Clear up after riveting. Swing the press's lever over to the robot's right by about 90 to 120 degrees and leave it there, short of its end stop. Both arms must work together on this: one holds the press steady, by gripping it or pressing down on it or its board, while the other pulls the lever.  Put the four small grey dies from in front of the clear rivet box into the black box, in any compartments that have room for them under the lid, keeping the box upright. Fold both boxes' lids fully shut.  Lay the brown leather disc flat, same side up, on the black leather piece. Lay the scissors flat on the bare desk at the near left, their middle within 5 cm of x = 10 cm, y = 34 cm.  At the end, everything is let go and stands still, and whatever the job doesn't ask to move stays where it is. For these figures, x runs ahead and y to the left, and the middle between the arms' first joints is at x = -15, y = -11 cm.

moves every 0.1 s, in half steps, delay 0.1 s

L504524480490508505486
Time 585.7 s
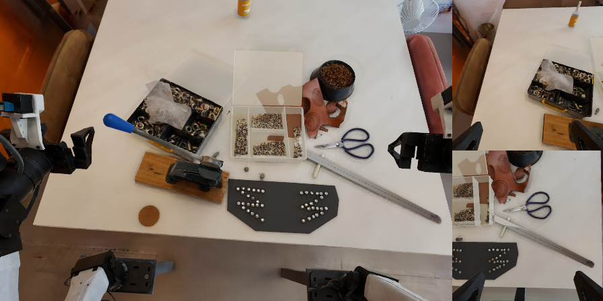C567 R597624301501589546600502493095 L421618312507552585600502491095

L509546461479516512486
L511552459477518512492
L514562449473524512500
L517570440469528514500
L516560447473526512500
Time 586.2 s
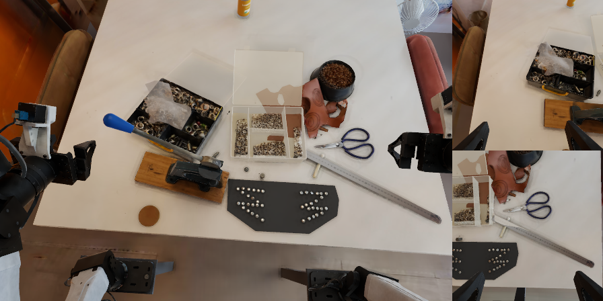C567 R597624301501589546600502493095 L422626307509562578598506484081

L520564442471528512500
L521568438469530514500
L520560446475526512500
L522564444471526512500
L522568442469528514500
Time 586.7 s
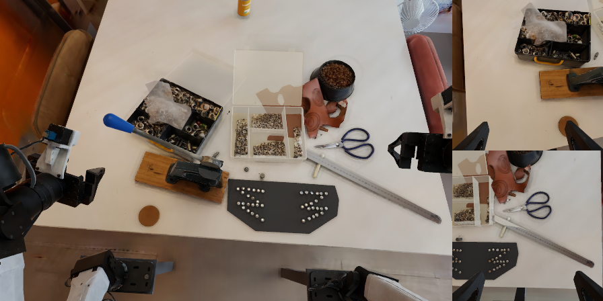C567 R597624301501589546600502493095 L424637298513575565594511469081

L518558450473524512500
L518564448471524514500
L520568446467526517500
L517558455473522514500
L518562452471522516500
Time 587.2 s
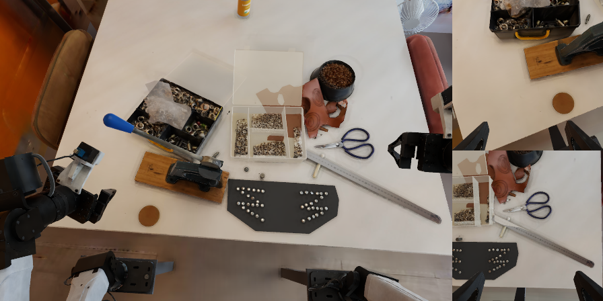C567 R597624301501589546600502493095 L429649289516587548586512450081

L520568452469522516500
L519562456471520514500
L519566456469518516500
L519568460469516518500
L517562465471514516500
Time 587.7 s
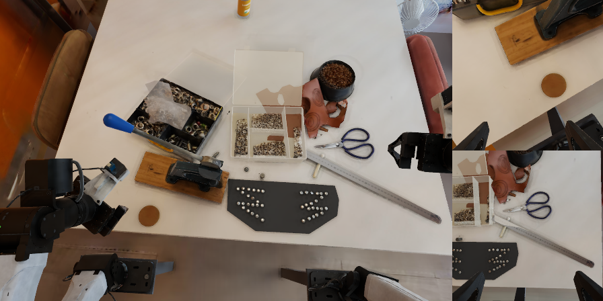C567 R597624301501589546600502493095 L434660282514594530575510434081

L516560469473510516500
L514554475475508516500
L518556475477510514500
L509540481483504511500
L505532484487502509500
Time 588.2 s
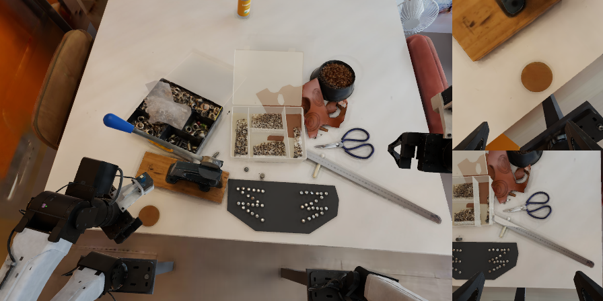C567 R597624301501589546600502493095 L439672277508599512565504425081

L507526485489502509500
L509528483487504509500
L507528483487502507500
L501524484487500507500
L501520484489500507500
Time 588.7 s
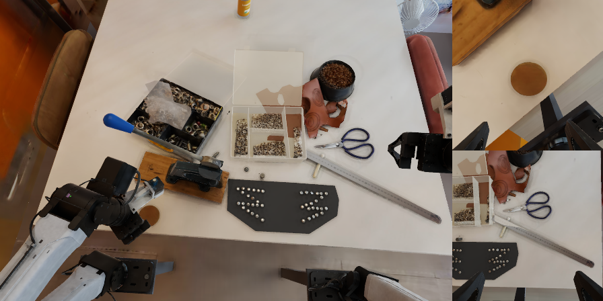C567 R597624301501589546600502493095 L441676276504600507563502422081

L501518484490502507500
L501520482489502507500
L499520482489502507500
L497514484490500505500
L495508486492498505500
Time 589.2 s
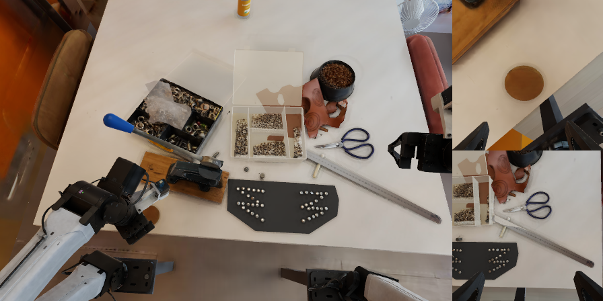C567 R597624301501589546600502493095 L443679276503600503560501420081

L493506489494498504500
L493504487494498504500
L493504487494498504500
L493504487494498504500
L493504487494498504500
L493504487494498502500
L493504487494498502500
L493504487494498502500
L493504485494498502500
L493504485494498502500
L495504486494498502500
L495502486494500502500
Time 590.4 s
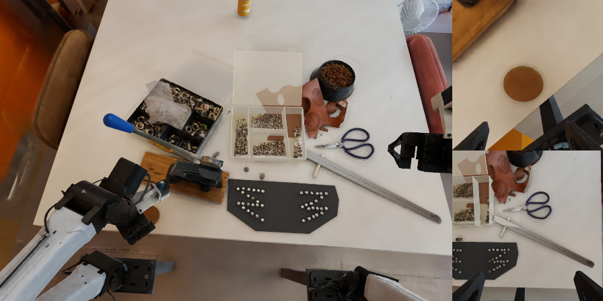C567 R597624301501589546600502493095 L443679275502600503560501420081

L495502486494498502500
L493502489494498502500
L495502488494498502500
L495502488494498502500
L495502488494500502500
L493502489494498502500
L495502488494498502500
L495502486494500502500
L495502486494500502500
L495502488494498502500
L495502488494498502500
L497514492494484502500
L500528498494468502500
L502538504494454502500
L505540510496448502500
L505538514498446500500
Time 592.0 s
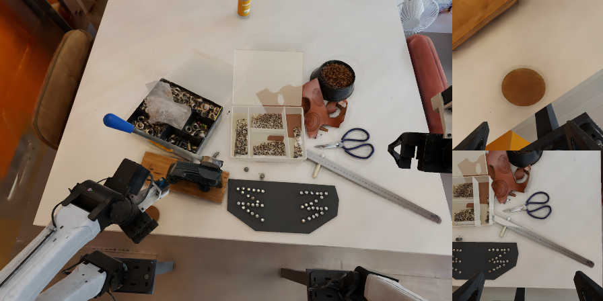C567 R597624301501589546600502493095 L443684276501600501573500431081

L505536516500444500500
L503526510500458500500
L505524510500464502500
L503522508500470502500
L500522504498474502500
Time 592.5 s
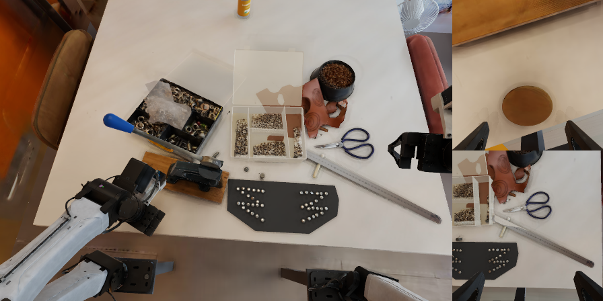C567 R597624301501589546600502493095 L444689278501600502587500450081

L498522500498482502500
L498520498498488502500
L498522496498494502500
L498522494
L496518494
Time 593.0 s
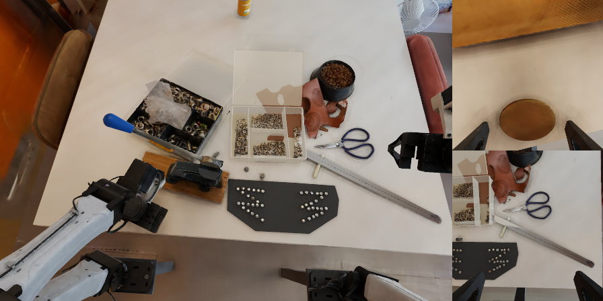C567 R597624301501589546600502493095 L445693279502600502591499458081

L496512494
L496508494
L495506492
L493506490
L493506490
L493506490
L493506490
L493506490
L495506492
L495506492
L496506494496498502475
L496506494496498502475
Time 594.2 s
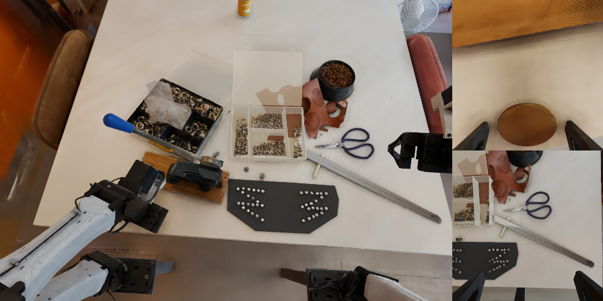C567 R597624301501589546600502493095 L445694280500600503591501458070

L497504492496500500487
L499506490
L497506492
L497504492
L497504492
L499506490
L499506490
L499504492
L497506492
L497506492
L497504492
L499504492
L508472471496516500500
L516438451496530500500
L540422443498544498500
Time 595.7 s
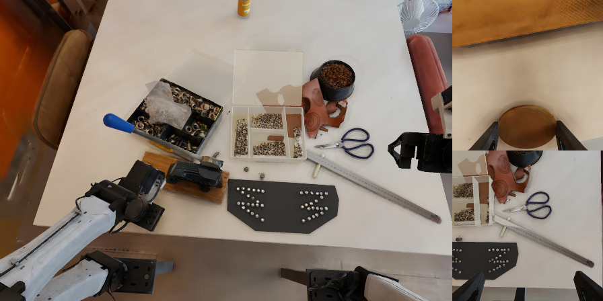C567 R597624301501589546600502493095 L445693278500600502590501456060

L560416449500548498500
L575440460498546500500
L578462468494538502500
L575474478496530502500
L579478488498526500500
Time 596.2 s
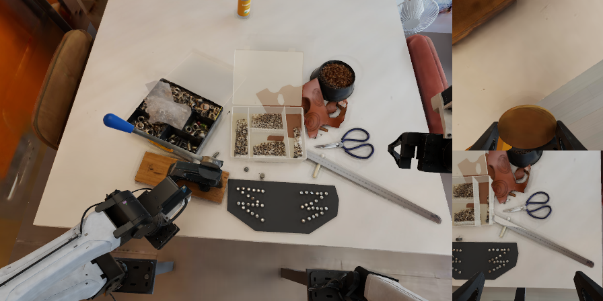C567 R597624301501589546600502493095 L459682270501600502570501428060

L588476491502528496500
L592476495502528494500
L596478499504530494500
L598478502503532492500
L598480502503534492500
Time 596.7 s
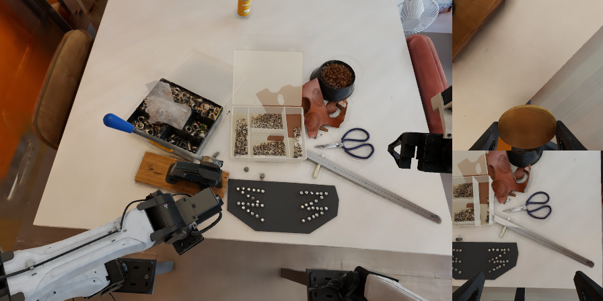C567 R597624301501589546600502493095 L475680267501600501553501415060

L599482506501528492500
L599484510502524494500
L601488510502520494500
L573488506502514494500
L573490508502510496500
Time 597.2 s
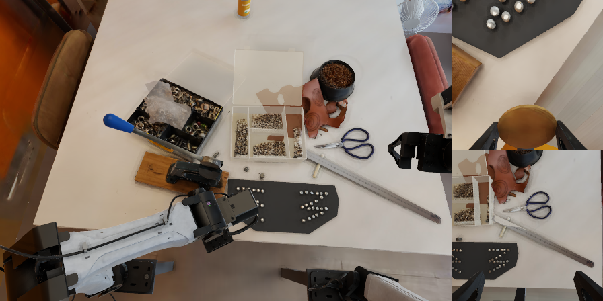C567 R597624301501589546600502493095 L494680268502600502540501408060

L575490514500506496500
L594492517
L571494511
L567496511
L569496513
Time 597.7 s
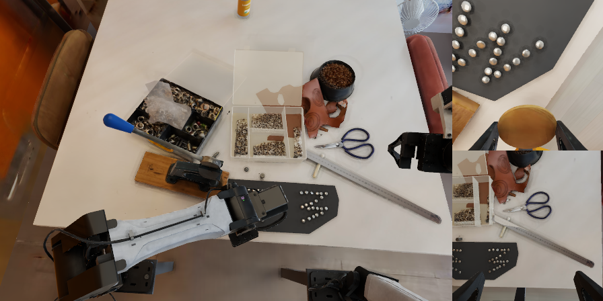C567 R597624301501589546600502493095 L509681271504600502537501407060

L586498519
L565498513
L561502511
L561504511
L575508516
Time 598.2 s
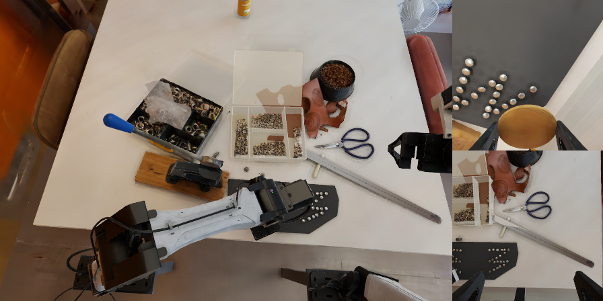C567 R597624301501589546600502493095 L523682275505600503537501407060

L557508512
L541514507
L531516506
L533518505
L522514502
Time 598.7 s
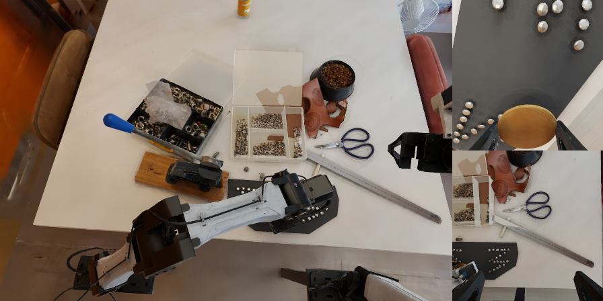C567 R597624301501589546600502493095 L534686279505600503537501407060

L516512501
L516510501
L520508502
L518512503
L516512503
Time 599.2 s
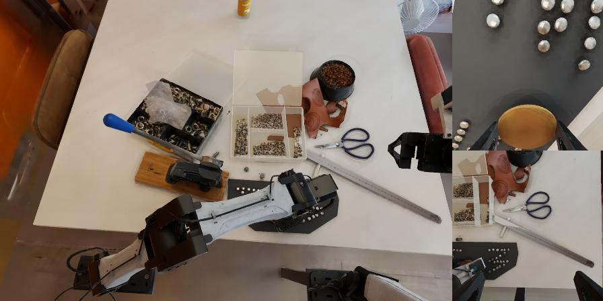C567 R597624301501589546600502493095 L537690280504600502537501407060

L516510503
L516508503
L514506501
L510502499
L506498500
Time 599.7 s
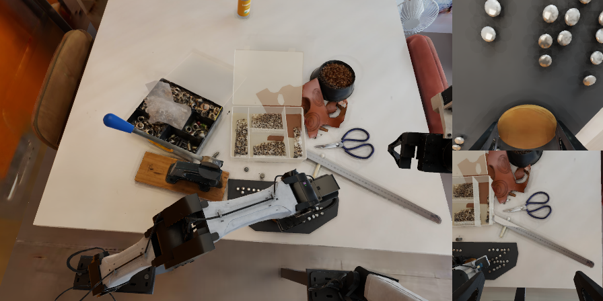C567 R597624301501589546600502493095 L539693281504600502537501407060

L506498500
L508498499
L506498500
L506498500
L506498500
L506498500
L506498500
L506498500
L506496500
L504498498
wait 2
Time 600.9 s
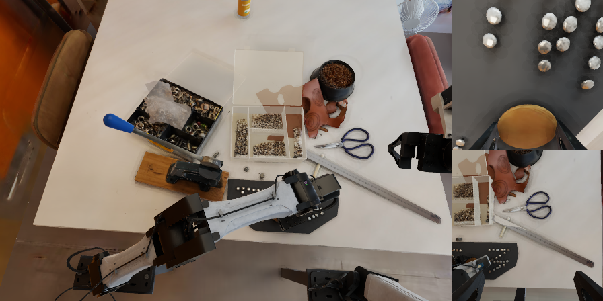C567 R597624301501589546600502493095 L540693281505600502537501407060

hold
hold
hold
hold
hold
R501518510500484500500 L500500498500500500513
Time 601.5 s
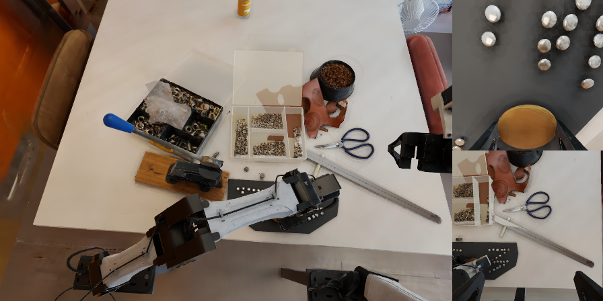C567 R597624301501589546600502493095 L540692281504600502537500407060

R503536518500468500500 L502500498500500500513
R502544524500458500500 L483476493500496498508
R498542528502456500500 L467452487502494498500
R494534531506456502500 L450430480502492498500
R494522523506464502500 L459426483502494496500
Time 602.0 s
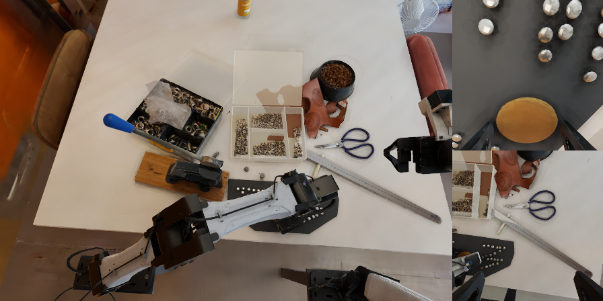C567 R598630303495590543600502509095 L537692279502600501538500408072

R496522522506466502500 L454424481503492492500
R494526523504464502500 L440436477504492494500
R494534523504462502500 L421446470504490496500
R493528519502468504500 L446452480503492492500
R493528517502468504500 L450456482505492490500
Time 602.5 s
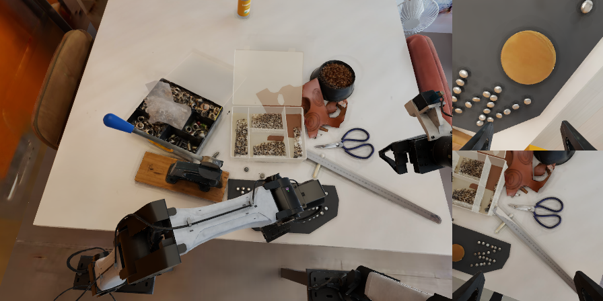C567 R598636307487590542596501527095 L525683274501600501542500409072

R493526519504466504500 L444464480505492490500
R495532518504462504500 L424470474505490492500
R493528515502468504500 L442470480505492492500
R493528515502468504500 L447468484507492489500
R491530515502466504500 L441472485507492489500
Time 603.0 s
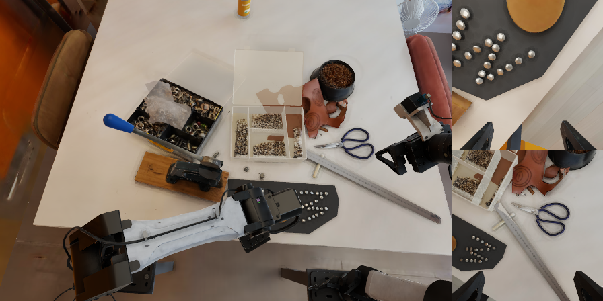C567 R599641310480590539590501544095 L512678269502600501546500411072

R493534517502462506500 L420476480506490494500
R493530513502468506500 L439474487505492492500
R493530513502468506500 L439474493505492492500
R491528513502466506500 L430480497506490494500
R491532513500464506500 L411484495504488496500
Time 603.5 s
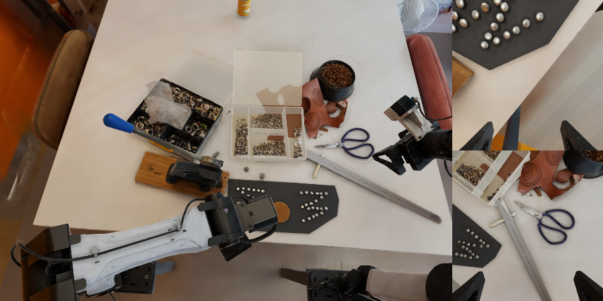C567 R599647313474590535581500559095 L500675265505600502550499413072

R493526511500470506500 L430484501506490494500
R493522513502468506500 L428484508506482496500
R493518515504464506500 L421490512506474498500
R493522517504462506500 L407492513504466500500
R493528517502460506500 L399490520504462500500
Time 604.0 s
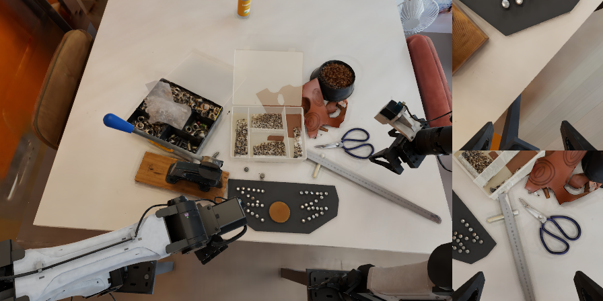C567 R600654316468590529568501573095 L486672264507600503558499419072

R493528515503460508500 L400490524506462500500
R493526515503460508500 L398494526506462502500
R490516505501470508500 L423498518504474504500
R490516503501470508500 L423500518504476504500
R488516503501468508500 L419502522504474504500
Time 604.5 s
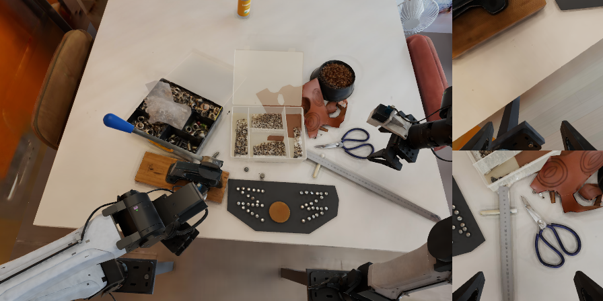C567 R601660320463590522551500586095 L470670268508600505575498434072

R489524507499464508500 L402502528504470504500
R486522501497472510500 L423500518504480504500
R486522499497470510500 L423502516504484504500
R486520499497468510500 L419504514502482504500
R486524505497464510500 L403504520504476504500
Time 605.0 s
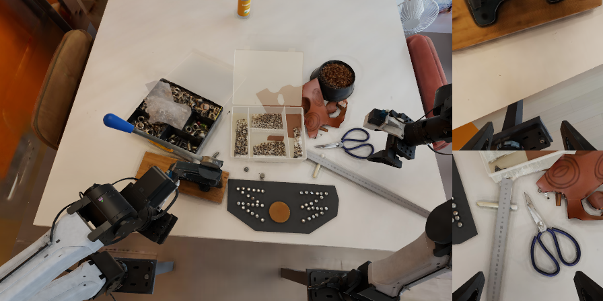C567 R602665323460590517536499593095 L456669274506600508587498451072

R486520499495470510500 L427502510504486504500
R482522495493470509500 L428502508502488504523
R482522495493468509500 L423504510500486504523
R482526499493464509500 L409504515502478504513
R482524495493470509500 L432504505502488502500
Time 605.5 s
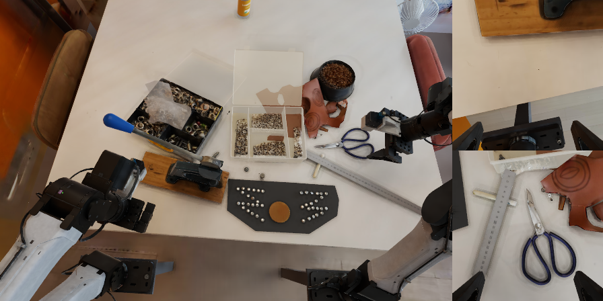C567 R603670326457590511519498598095 L440668279503599510596500471094

R483526491490468507500 L436504503502492500500
R483526491490466507500 L432504505502488500500
R486530495490462505500 L417502511504480500500
R485526487488468505500 L440502509504490500500
R482516479489478507500 L441498513504492500500
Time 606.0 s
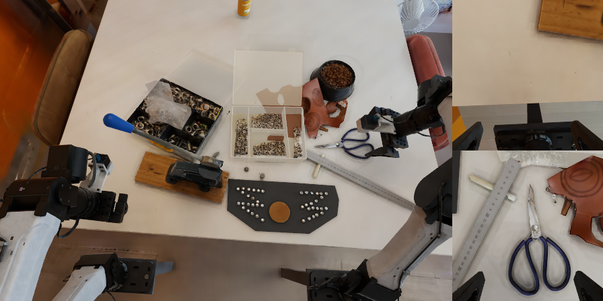C567 R603677330456590503500497600095 L422669280500600509600500492094

R484502475489486507500 L435494519508490501500
R484498477489492507500 L418492524508480501500
R484498479489494507500 L436492523510488503500
R484500479489496507500 L436490525510488503500
R484500479489496507500 L430490526512486503500
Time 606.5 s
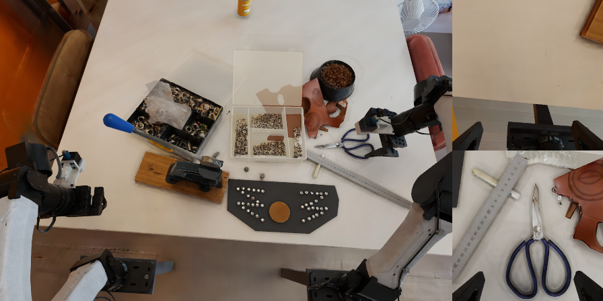C567 R603677330456590501496497600095 L410669283500600508600500505094

R484500479489496507500 L416488527510478503500
R484500479489496507500 L432490523510484503500
R484500479489496507500 L442490523510488503500
R484500479489496507500 L449490520510490505500
R484502481488496505500 L453492516508490503500
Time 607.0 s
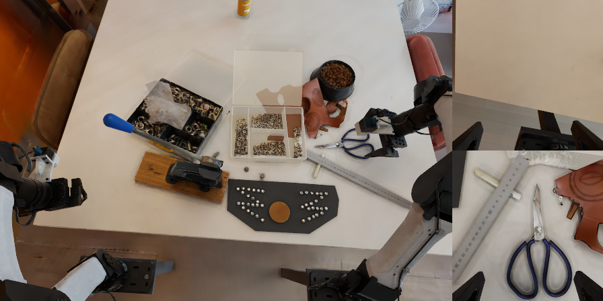C567 R603677329456590500495497600095 L398668285499600509598499520094

R489502485490498505500 L459492515508492503500
R491500491494498502500 L463492513508492505500
R496500494 L469492512508494505500
R498500496 L473492510508496505500
L473492510506496504500
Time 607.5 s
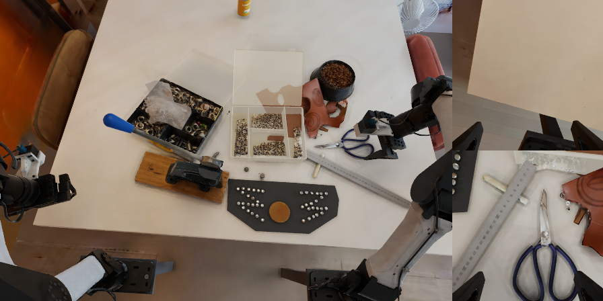C567 R601677327454589496494501600095 L391668287498600510596499526094

L473492510506496504500
L475492510506496504500
L481492508506496504500
L486492505506498506500
L490492505506500506500
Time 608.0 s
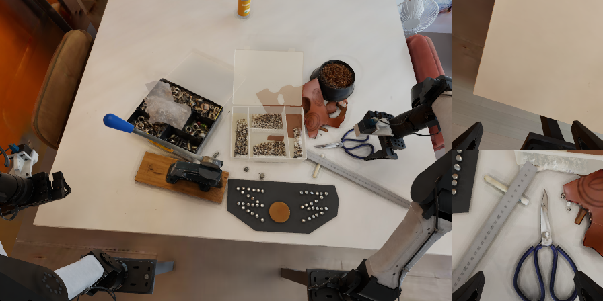C567 R601677327454589496494502600095 L388668288498600510595499530094

L490492505506500504500
L492492503506500504500
L492492503506500504500
L492494505506500504500
L492494505506500504500
L492494505506500504500
L492494505506500504500
L492494505506500504500
L494494502504500504500
L494494502504500504500
L494494502504500504500
L494494502504500504500
L494494502504500504500
L494494502504500504500
L496494502
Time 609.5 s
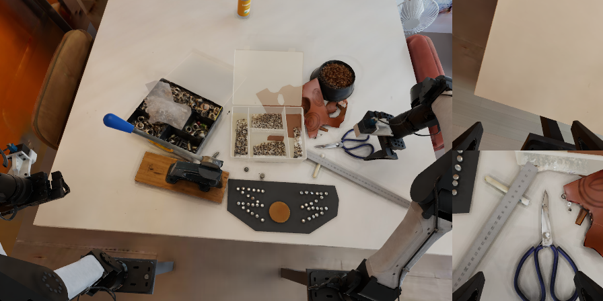C567 R601677327454589495494502600095 L387668288498599510595499530094

L498494500
L500494500
L500494500
L500496500
L500496500
L500496500
L500496500
L500496500
R491526511 L500496500
R483546519
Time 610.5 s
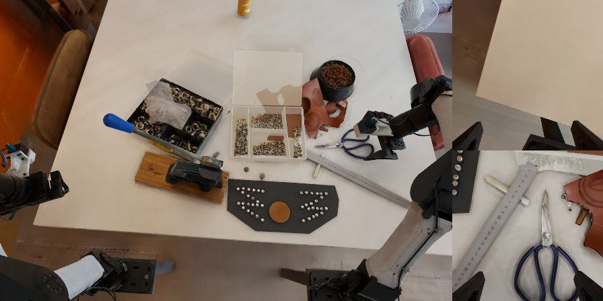C567 R601677327454589495494502600095 L387667288497599511595499531094

R478560524
R483552517
R491544517
R495536516502506500500
R495538514
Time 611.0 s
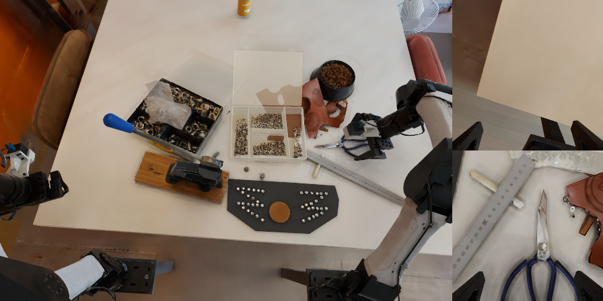C567 R598685330454589494490501599095 L387667288497599512595500530094

R491538513
R493530509498506502500
R495526508498506502500
R496522506498506502500
R498524506498506502500
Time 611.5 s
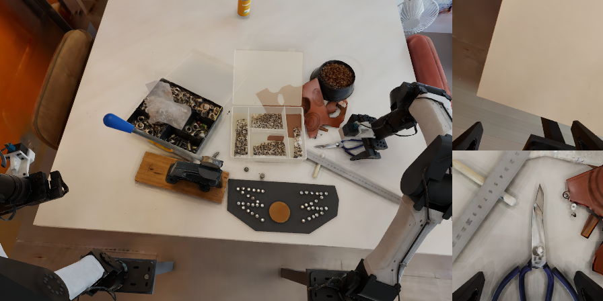C567 R597690332455589494489501599095 L387667288497599512595500530094

R499524508500508502500
R497520508500506502500
R496514506500506502500
R496512502498506502500
R496510502498508502500
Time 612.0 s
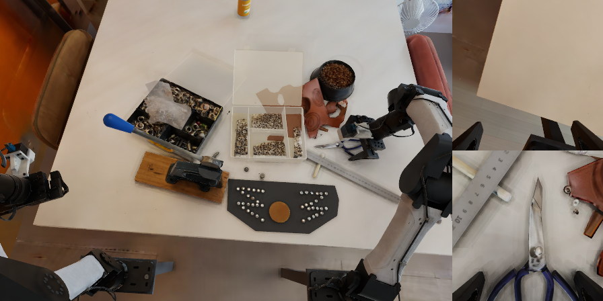C567 R598693332455589494489501599095 L387667288497599512595500530094

R496508502498506502500
R496508502498506502500
R496508502498506502500
R496508502498506502500
R496508502498508502500
R496506502498506502500
R496508502
R496508500
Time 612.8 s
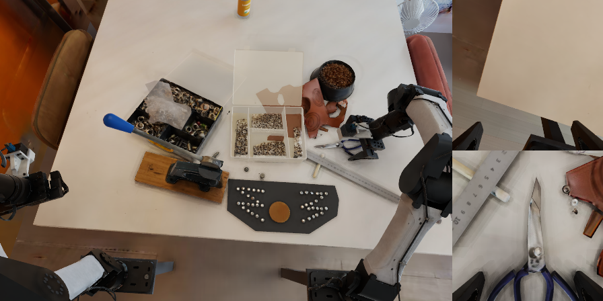C567 R598693333454589494490501600095 L387667288497599512595500530094

R496508500
R496508500
R496508500
R496508500
R498508500
R498506498
R500506498
R500506498
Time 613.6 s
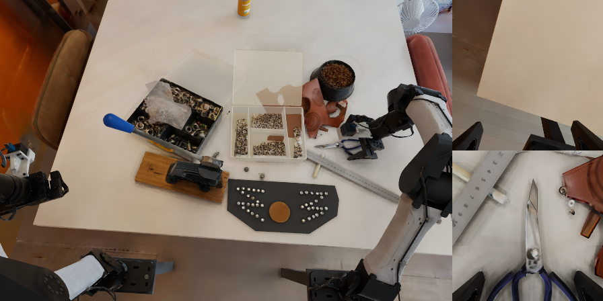C567 R597693333454588495492501600095 L387667288497599512595500530094

R500506498
R500506498
R500506498
R500506498
R500506496
R500506498
R500506498500500498493
R500506496500500498493
R502506496500500498486
R504506496500498498486
R504506498500498496486
R506506498500498496486
